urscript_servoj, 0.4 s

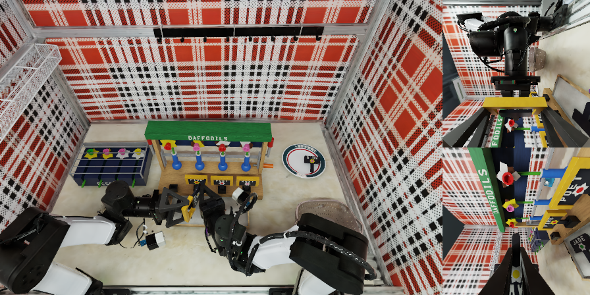R joints 64 89 24 64 42 89, 264 -14 202, 92 38 -1, -1 -1 -100, 13. L joints -25 86 21 66 68 89, 203 33 203, -6 -100 1, -1 -1 -100, 77. Camera -130 -72 877, 64 1 -77, 0 -100 -1
servoj([1.1235, 1.5523, 0.4275, 1.1206, 0.7247, 1.5492]) # right
rq_move(219) # right
servoj([-0.4414, 1.5049, 0.3670, 1.1506, 1.1932, 1.5549]) # left
rq_move(42) # left

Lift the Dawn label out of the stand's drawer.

rq_move(255) # right
servoj([-0.4412, 1.5547, 0.4094, 1.1521, 1.1864, 1.5563]) # left
rq_move(155) # left
